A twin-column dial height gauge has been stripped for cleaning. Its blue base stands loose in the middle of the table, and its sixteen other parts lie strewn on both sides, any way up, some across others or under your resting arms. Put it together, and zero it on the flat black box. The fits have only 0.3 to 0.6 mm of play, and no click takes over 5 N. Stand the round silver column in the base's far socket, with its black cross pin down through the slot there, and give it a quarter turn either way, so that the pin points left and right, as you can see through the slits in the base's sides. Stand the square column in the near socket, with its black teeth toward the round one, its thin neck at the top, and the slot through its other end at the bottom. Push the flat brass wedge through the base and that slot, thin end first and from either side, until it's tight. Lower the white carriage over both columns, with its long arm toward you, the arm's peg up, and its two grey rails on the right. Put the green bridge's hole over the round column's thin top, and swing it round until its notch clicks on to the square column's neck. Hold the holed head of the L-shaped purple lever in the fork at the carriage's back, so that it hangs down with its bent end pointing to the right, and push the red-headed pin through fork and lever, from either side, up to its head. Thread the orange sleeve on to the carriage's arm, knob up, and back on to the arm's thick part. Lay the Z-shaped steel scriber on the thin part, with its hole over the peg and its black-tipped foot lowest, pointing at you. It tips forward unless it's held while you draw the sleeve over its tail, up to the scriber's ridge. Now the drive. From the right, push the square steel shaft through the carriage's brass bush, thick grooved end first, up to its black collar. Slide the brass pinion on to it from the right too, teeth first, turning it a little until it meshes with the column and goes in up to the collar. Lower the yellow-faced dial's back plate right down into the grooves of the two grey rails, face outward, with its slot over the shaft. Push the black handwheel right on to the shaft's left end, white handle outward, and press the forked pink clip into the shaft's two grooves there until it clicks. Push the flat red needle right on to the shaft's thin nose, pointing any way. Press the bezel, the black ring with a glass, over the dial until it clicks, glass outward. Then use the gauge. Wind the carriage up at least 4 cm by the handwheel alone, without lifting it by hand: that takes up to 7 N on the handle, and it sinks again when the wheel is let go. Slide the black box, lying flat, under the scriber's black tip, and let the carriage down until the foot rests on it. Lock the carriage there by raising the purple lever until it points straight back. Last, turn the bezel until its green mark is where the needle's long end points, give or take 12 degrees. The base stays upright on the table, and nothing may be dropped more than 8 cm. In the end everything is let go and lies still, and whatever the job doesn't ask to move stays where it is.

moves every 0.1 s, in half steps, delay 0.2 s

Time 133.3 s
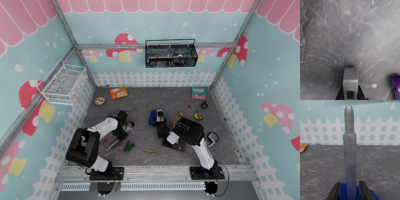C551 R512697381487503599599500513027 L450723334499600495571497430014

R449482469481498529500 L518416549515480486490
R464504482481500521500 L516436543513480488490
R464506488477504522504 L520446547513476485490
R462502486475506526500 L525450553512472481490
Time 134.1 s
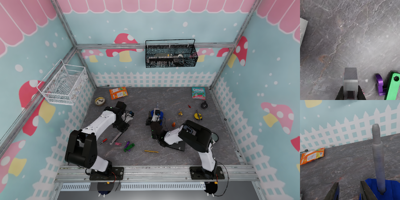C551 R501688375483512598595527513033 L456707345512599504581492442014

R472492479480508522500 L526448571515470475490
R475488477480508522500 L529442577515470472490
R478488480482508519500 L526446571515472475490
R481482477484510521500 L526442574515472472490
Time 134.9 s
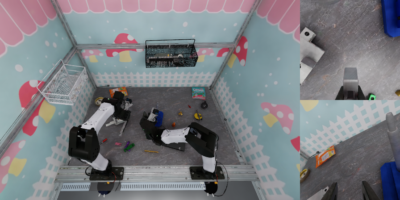C551 R493682370482524596586551503035 L463694362531593517591476465014

R494474473485512519500 L523430574515476469490
R499484479490510512500 L523424577516474468490
R506496489493508504500 L525420578517476465490
R507504496496508498500 L523424571515478466490
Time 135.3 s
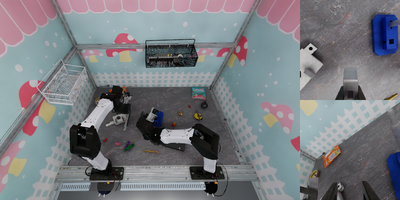C551 R491677366483527595579561497035 L467686370540588524591466476014

R503500497497506497500 L521418574515478464490
R500496497 L521412574515478461490
R500494497 L518418568515480464490
L521412568515480461490
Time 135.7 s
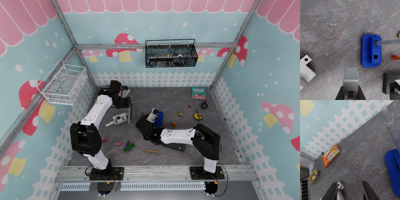C551 R492678366484530594579561494035 L469678379549581531587453485014

L522406570512480458490
L519416564512484464490
L522424561510484461490
L525434556503484459490
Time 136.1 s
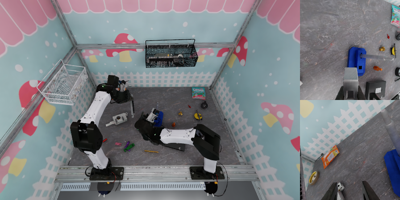C551 R492677366486530595579560493035 L472668386558572538579439494014

L533450552494486456490
L538460549490490457490
L540478542484492457490
L541486538481492460490
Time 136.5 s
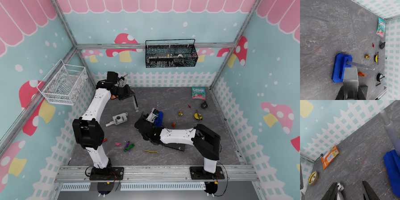C551 R493677366486530595579560493035 L476665391566565537568427506014

L543494534478494463490
L544498530477496464490
L543506522474496467490
L539514515471496469490
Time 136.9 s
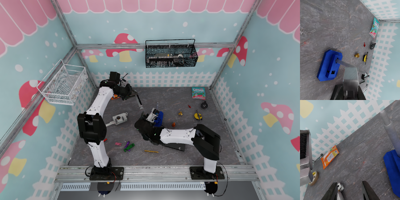C551 R493677366486529595579560493035 L480668394573561531557421521014

L535518508471496475490
L534518504471496478490
L530514499474496481490
L526512495476498484490
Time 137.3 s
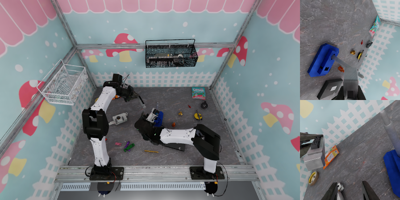C551 R493677366486529595579560493035 L483676395579558521546422542014

L523510495479498487490
L521512494479498490490
L520512492479498490490
L517512492480498491490
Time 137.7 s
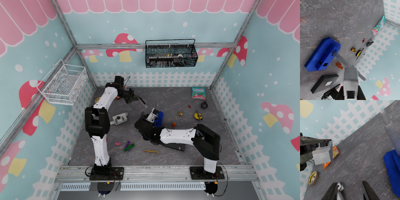C551 R493677366486529595579560493035 L485681393580558516542427555014

L516512491482498490490
L516512491483500491490
L516516488480500491490
L515522486479500492490
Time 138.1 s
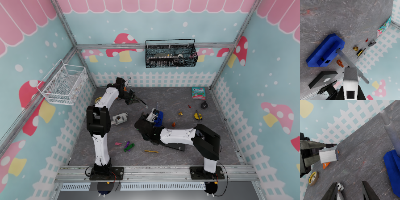C551 R493677366486529595579560493035 L485684392580558512540433563014

L516522485479498492490
L515518483479498492490
L515518481479498492490
L515522481476498492490
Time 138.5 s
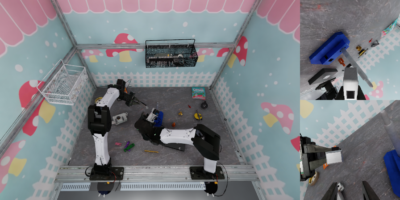C551 R492677366486529595579561493035 L485688390580559507538440570014

L513526479475498494490
L515528478475498494490
L513526476475498494490
L512524475475498494490
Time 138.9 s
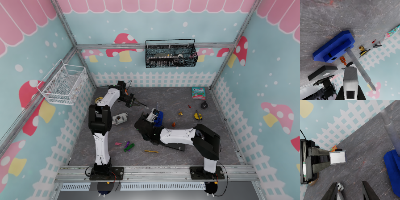C551 R492677366486529595579560493035 L485692388580560503537448577014

L513520476475498494490
L512518478478498494490
L512516478479498495490
L513514479480498494490
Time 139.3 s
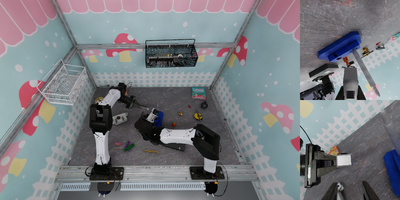C551 R492677366486529595579560493035 L485695386580560498535456583014

L512514481480498494490
L512516481480498494490
L513514482483498494490
L513508485487500493490
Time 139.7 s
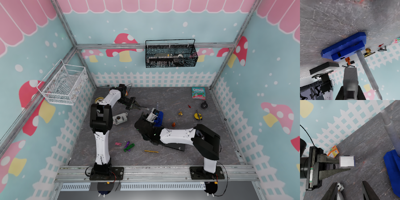C551 R492677366486529595579560493035 L485697384579561496534461586014

L513504490490500493490
L513500493493500493490
L513500493493500493490
L513498493496500493490
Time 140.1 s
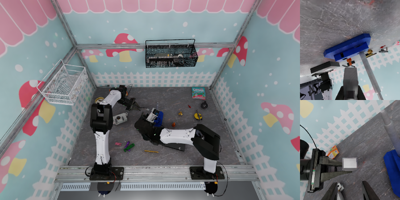C551 R492677366486529595579560493035 L485698383579561494534465587014

L511500495496502493490
L509500495
L504500499
hold
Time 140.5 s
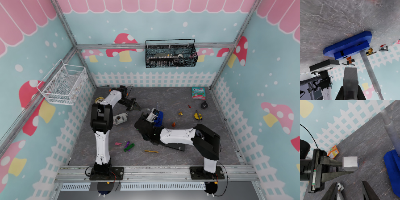C551 R492677366486529595579560493035 L487699382581558492533466588014

hold
hold
hold
R501504521
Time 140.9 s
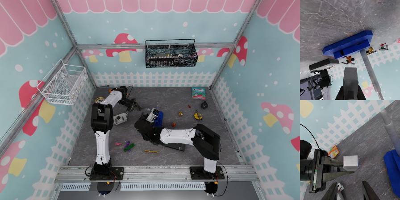C551 R492677366486529595579560493035 L487698382581557492533466588014

R505506537500500497500
R506508544
R509506547
R506504541
R502502534
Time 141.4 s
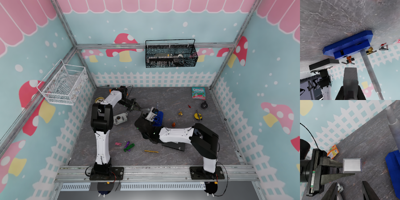C551 R492679370486530594580559493035 L487698382581557492533466588014

R502500526
R504500524
R505500526
R505502526
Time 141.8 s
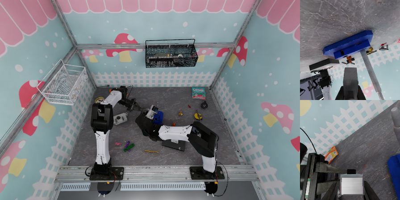C551 R491680373485530594581559494035 L487698382581557492533466588014

R506502527
R505502526
R505500520
R507498516
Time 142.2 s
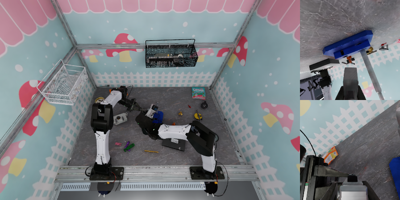C551 R491680376485530594581559494035 L487698382581557492533466588014

R508498512
R508498512
R510498510
R510498510
R508498509
R505498506
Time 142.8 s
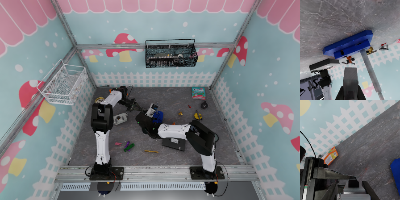C551 R491680377485530594580559494035 L487698382581557492533466588014

hold
hold
R500500500500500500472
R500500500500500500472
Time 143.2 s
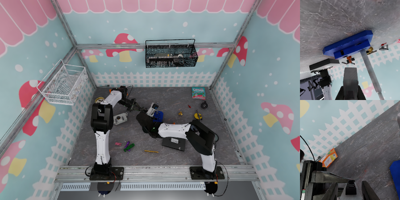C551 R492680378486530594580559493035 L487698382581557492533466588014

R500500500500500500485
R497498500500500500490
R497498500500500500490
R499498499500500500490
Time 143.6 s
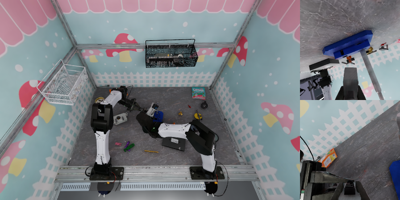C551 R492680378486530594580559493018 L487698382582557492533466588014

R497500500 L499498501501500501514
L499498501501500501511
L476482504501500501509
R500496500 L453466506503502500500
R508492500497502491490 L465474500516512496500
R516492499492502480490 L479498495524520494500
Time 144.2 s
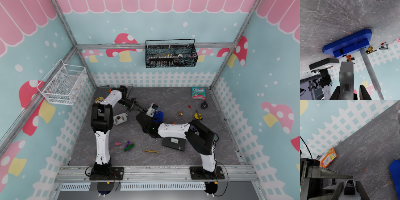C551 R492681378486530594580559493018 L486695382581557492534465587025

R527498497485504470490 L500520489531528490500
R533492497484504466490 L516524485534532487500
R545486496483504461490 L519528485537534487500
R555482494480504456490 L519528488541534486500
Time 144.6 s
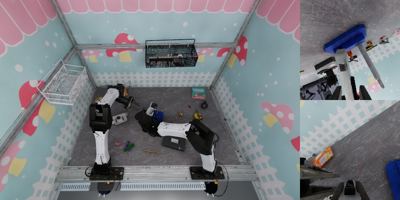C551 R492681378489536593586550490018 L483694382582556492541452578025

R567478492474504453490 L523528489543534484500
R570468489472502453490 L522528488543534484500
R574468485467500457490 L523526489543534484500
R580472482464498457490 L522526488544532483500
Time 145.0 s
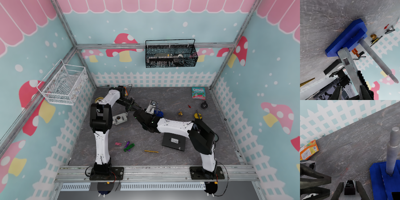C551 R496682379499548588595529485018 L485696380584553489548436559025

R578484481459498462490 L523528486544532483500
R574492482453496468490 L522530485544532483500
R560512482457496478490 L522522488546532481500
R546536481462496483490 L522522488547532480500
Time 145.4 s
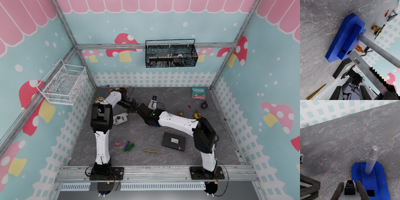C551 R504679380508563578598510482018 L488698378586550487551422537025

R533544480473496487490 L522524485547530480500
R520532481482498490490 L522526485546530481500
R515522486489500491490 L522524485547530480500
R514518489495500491490 L523520486550530480500
